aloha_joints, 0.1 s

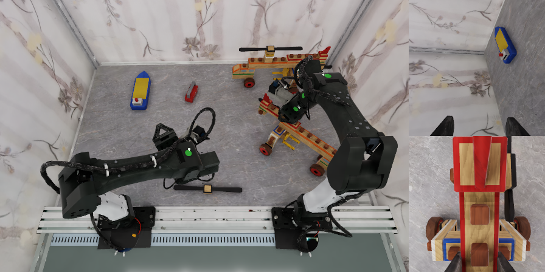R joints 4 93 80 -65 -12 -43, 335 -259 153, 19 20 -96, 73 -68 0, 31. L joints -70 87 65 -84 -74 -25, 229 159 230, 87 43 -25, -17 -22 -96, 49. Camera -127 9 879, 47 2 -88, 1 -100 -2
[-1.227, 1.525, 1.128, -1.472, -1.285, -0.432, 0.51, 0.072, 1.624, 1.391, -1.128, -0.204, -0.759, 0.32]

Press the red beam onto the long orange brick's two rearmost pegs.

[-1.227, 1.525, 1.128, -1.472, -1.285, -0.432, 0.51, 0.081, 1.620, 1.411, -1.124, -0.199, -0.745, 0.00]
